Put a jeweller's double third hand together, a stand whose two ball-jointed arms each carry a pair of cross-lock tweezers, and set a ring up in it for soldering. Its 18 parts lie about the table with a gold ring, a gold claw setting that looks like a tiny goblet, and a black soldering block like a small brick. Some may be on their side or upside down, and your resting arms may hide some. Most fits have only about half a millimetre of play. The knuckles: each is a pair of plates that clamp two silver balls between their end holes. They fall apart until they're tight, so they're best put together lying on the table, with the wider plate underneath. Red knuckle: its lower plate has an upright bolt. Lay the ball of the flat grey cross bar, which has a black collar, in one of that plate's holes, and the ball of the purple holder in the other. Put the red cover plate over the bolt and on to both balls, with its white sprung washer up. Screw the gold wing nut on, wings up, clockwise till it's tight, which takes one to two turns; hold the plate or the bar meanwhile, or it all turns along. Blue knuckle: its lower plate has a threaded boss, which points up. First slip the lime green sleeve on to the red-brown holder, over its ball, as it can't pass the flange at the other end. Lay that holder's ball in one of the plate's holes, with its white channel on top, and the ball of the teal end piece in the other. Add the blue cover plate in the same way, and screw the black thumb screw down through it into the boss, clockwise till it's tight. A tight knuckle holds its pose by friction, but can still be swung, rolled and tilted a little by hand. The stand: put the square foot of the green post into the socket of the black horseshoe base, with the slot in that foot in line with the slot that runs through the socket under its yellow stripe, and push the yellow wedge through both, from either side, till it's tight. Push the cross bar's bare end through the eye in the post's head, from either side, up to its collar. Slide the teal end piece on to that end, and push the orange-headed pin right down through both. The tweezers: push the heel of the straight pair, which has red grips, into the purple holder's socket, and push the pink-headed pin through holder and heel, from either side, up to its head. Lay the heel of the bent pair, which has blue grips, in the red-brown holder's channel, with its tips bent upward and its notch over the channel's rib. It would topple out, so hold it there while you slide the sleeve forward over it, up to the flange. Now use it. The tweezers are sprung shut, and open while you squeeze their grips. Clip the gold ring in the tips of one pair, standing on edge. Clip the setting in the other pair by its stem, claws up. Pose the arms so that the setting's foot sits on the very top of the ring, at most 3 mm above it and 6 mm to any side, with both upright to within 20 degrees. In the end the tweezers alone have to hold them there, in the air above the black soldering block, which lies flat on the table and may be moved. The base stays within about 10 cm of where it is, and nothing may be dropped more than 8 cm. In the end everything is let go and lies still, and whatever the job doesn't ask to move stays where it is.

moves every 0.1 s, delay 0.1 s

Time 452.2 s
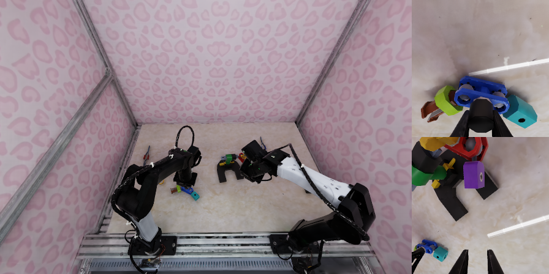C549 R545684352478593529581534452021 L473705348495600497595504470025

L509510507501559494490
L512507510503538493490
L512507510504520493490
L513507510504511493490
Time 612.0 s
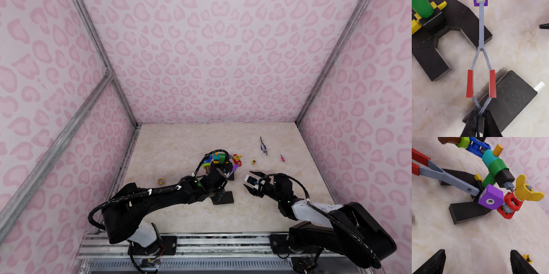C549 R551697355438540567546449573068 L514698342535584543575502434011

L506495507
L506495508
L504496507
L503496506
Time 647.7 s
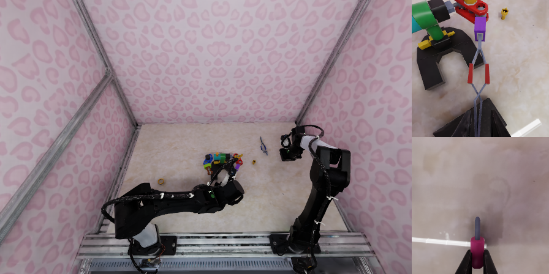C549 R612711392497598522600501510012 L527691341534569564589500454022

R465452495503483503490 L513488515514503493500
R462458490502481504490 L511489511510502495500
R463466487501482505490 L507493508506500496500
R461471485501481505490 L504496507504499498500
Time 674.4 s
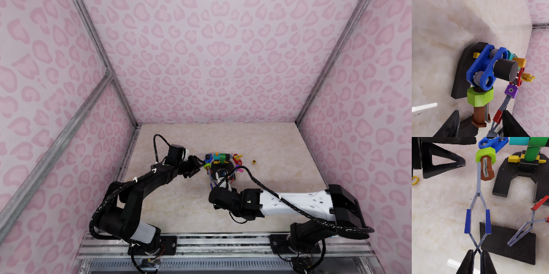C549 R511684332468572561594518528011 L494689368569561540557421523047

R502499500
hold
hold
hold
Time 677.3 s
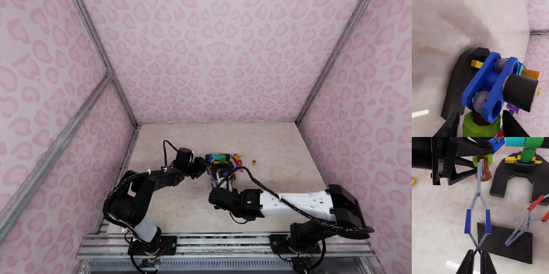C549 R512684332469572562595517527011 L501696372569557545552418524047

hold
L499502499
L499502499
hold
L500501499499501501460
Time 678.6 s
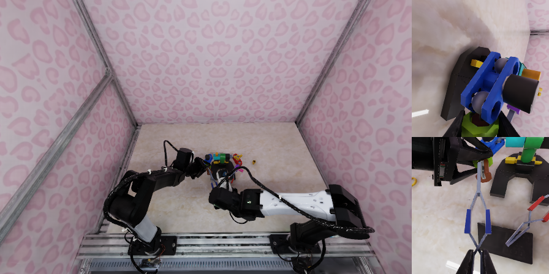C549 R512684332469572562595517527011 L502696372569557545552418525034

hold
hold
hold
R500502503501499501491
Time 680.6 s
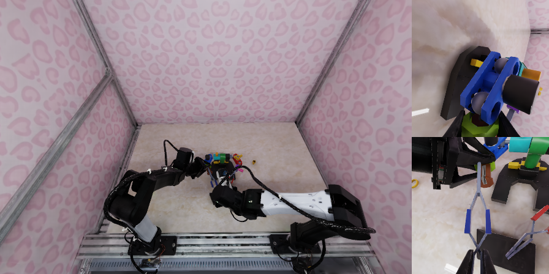C549 R512686335465569563593518531011 L502696372569557544552418525034

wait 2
R501502500
R502504500
R502505500501500500491
R502505500
R500503500
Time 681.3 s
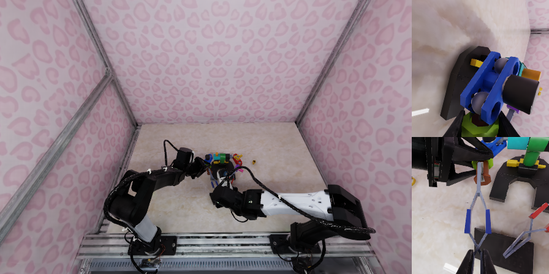C549 R513688335466570563593517531011 L502696372569557544552418525034

R498500501
R498499501
R499500501
hold
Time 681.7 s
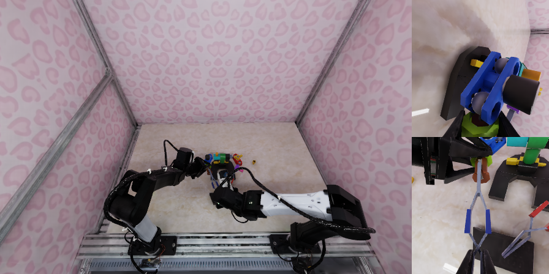C549 R513689335466570563593517531011 L502696372569557544552418525034

R501499502
R502499502
R503499502
R503498502
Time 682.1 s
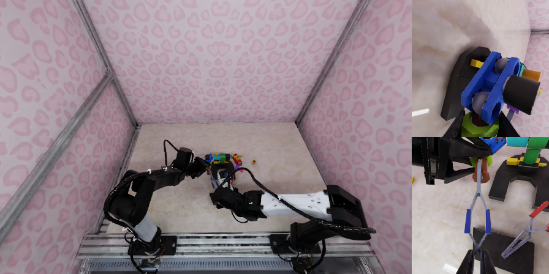C549 R513689335465569563593518532011 L502696372569557544552418525034

R504499502
R503499502
R503499502
R502500501501501498491
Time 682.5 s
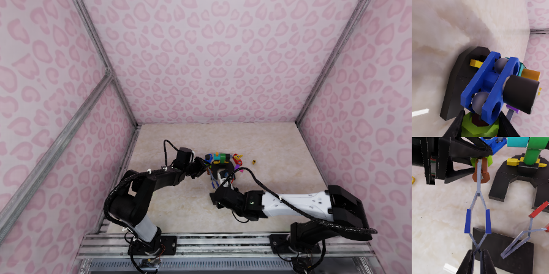C549 R513689335464569563593518532011 L502696372569557544552418524034

R500500500502500496491
R500501500502500494491
R499501500503500492491
R500502501504501491491
R499503501504501490491
R499503501504501489491
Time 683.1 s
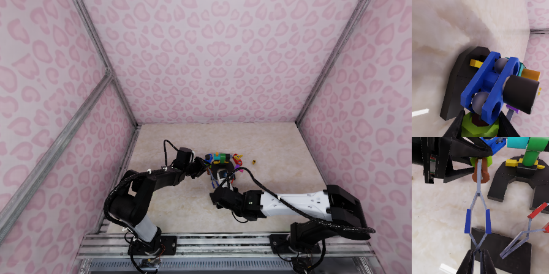C549 R513689335467569564593514533011 L502696372569557544552418524034

R499504501504501488491
R500504500504501488491
R501504500505500488491
R501504499504500488491
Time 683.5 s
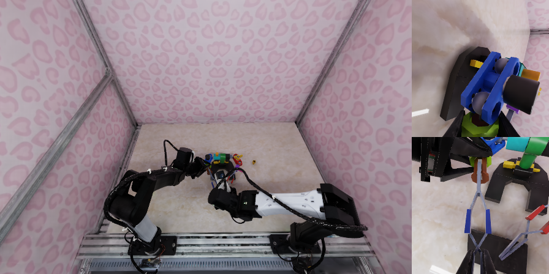C549 R513689335473570566594506532011 L502696372569557544552418524034

R501504499504500488491
R501504499503500490491
R501504499502500493491
R501503499502500494491
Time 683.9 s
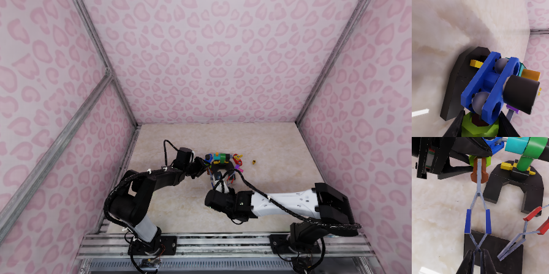C549 R513690335478570568595498532011 L502696372569557544552418524034

R501502499502500495491
R500502499502500495491
R500500500501500497491
R499498501
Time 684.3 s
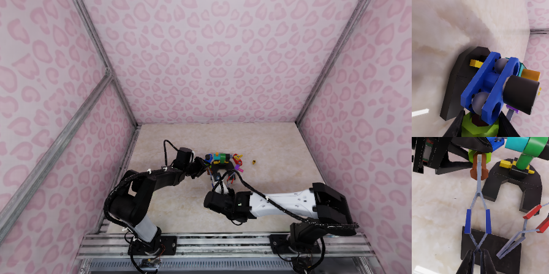C549 R513691335480571568594494533011 L502696372569557544552418524034

R499497502
R499497502
R499498501
R499498501
R499498501
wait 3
R499497501
R499495502500501502491
R498495504
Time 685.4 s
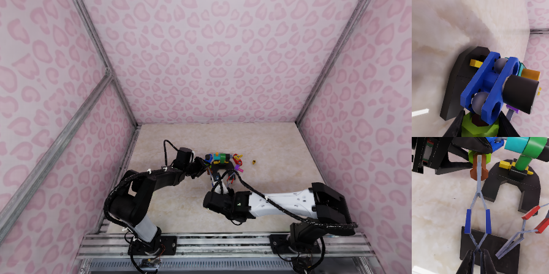C549 R513690335481570569594493533011 L502696372569557544552418524034

R498497506
R497499507
R497500508
R497504506
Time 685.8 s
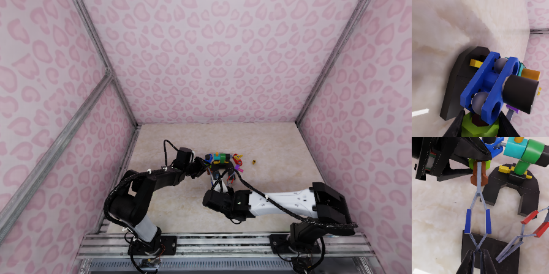C549 R512689336481569570594494532011 L502696372569557544552418524034

R498508504
R499509503
R499510502
R500510502
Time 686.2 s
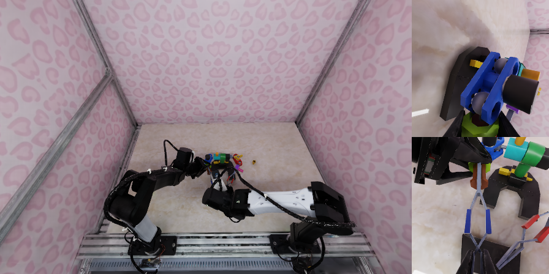C549 R512689338481569570594494532011 L502696372569557544552418524034

R500510502
R500510503
R500510503
R500510499
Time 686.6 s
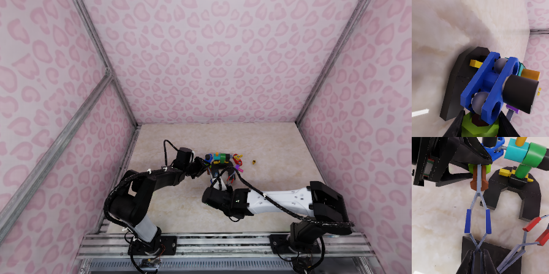C549 R511689339480569570595494532011 L502696372569557544552418524034

R501510496
R502510493
R503510493
R504510496
R503511498
R503511498
R503511498
R503511498
R503511497
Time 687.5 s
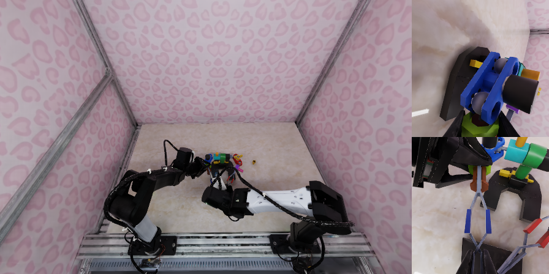C549 R511690339480568570595495532011 L502696372569557544552418524034

R503509497
R503509496497499498491
R503508496497499498491
R503507496497499498491
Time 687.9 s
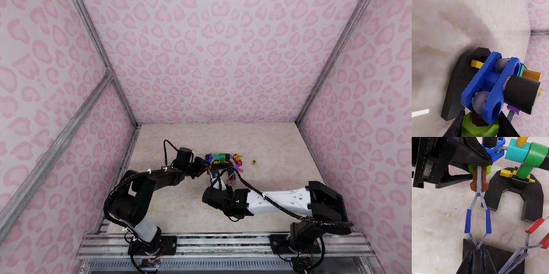C549 R511690339479568571595496532011 L502696372569558544552419525034

R503507496497499498491
R504507496497499498491
R504506497497500498491
R504506497498500498491
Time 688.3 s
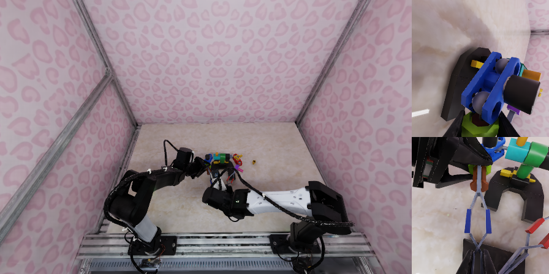C549 R511690339479568571595496532011 L502696372569558544552419525034

R503505497498500498491
R503505498498500498491
R503504498498500498491
R503504498498500498491
R503504498498500498491
R503504498
R502503499
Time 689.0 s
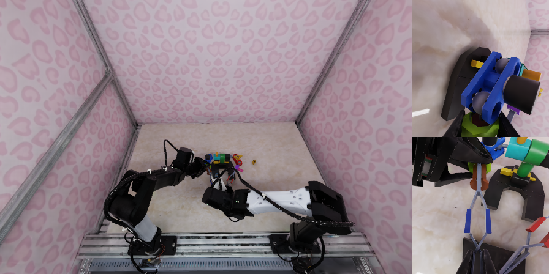C549 R511692338480569569595496532011 L502696372569557544552418525034

R499498502
R499497502
R499497502
R498497502
R499497502
R499497502
R498497502
R498498501
R498497501
R498498501 L500500499501499499490
R498498501 L501500497502499498490
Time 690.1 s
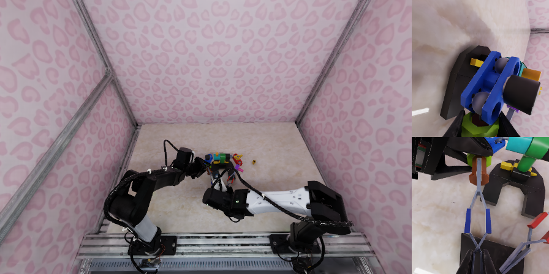C549 R512692338481570568595495532011 L502696372569557544552418524034

R498498501 L501500495502499497490
R498497501 L502499494502499496490
R499497501 L502499492499499498490
R499498501 L502500491498500501490
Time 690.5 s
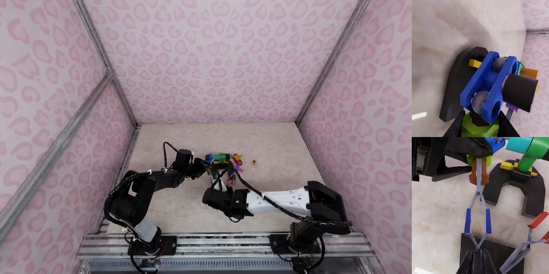C549 R512693338481571568595495532011 L502696372570554546550416522034

R499498501 L503500490496500504490
R499498501 L503500489495501505490
R499498501 L503500489495501506490
R499498501 L503500489494501507490
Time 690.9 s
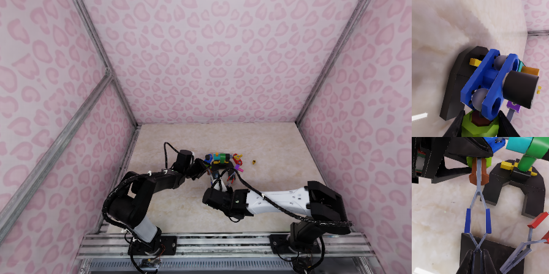C549 R512693338481571568594495532011 L502696371568556547552418523034

R499498501 L502500490496501503490
R499498501 L502500489497502500490
R499498501 L503500488498502497490
R499498501 L503500487499502495490
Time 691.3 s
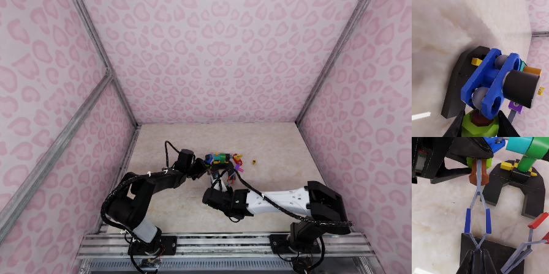C549 R512693338481570568595495532011 L502696371566558547554419524034

R500498501 L504500486499502493490
R499498501 L504500486499503493490
R500498501 L505500487498502497490
R500498501 L505500487496502500490
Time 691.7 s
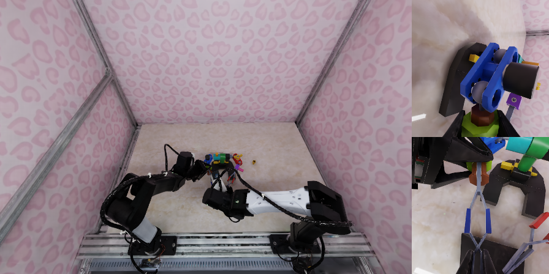C549 R512693338480570568594495532011 L503696369569554548550416522034

R500498501 L505500486495503503490
R499498501 L505500485494503504490
R499498501 L506501484493503505490
R499498501 L506501483493504506490
